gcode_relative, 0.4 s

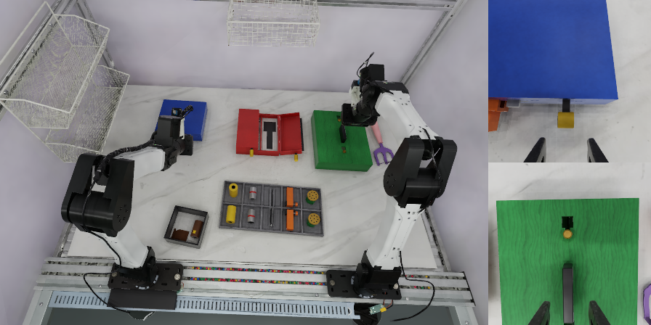R 498 -307 123, 36 -1 -93, -2 -100 0, 31. L 434 257 66, 70 -2 -71, -2 -100 1, 32. Camera -110 45 853, 51 0 -86, 3 -100 2

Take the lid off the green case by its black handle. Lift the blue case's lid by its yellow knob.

T1 G91 G1 X-0.7 Y0.2 Z-1.4 A0.0 B0.3 C0.0 S32.3
T2 G91 G1 X0.3 Y0.0 Z0.3 A0.0 B0.0 C0.0 S32.1
